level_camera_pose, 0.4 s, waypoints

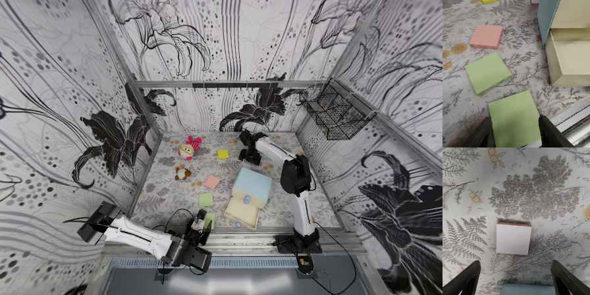R 173 723 480, 4 99 12, 93 1 -36, 80. L -82 728 143, 34 60 73, 91 1 -42, 55. Camera 799, 0 77 64, 100 0 0
R543681370504599512593501464080 L480682286534560573591501458055

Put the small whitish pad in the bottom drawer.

R545684373504600508591499458081 L480682286534560573591501458056
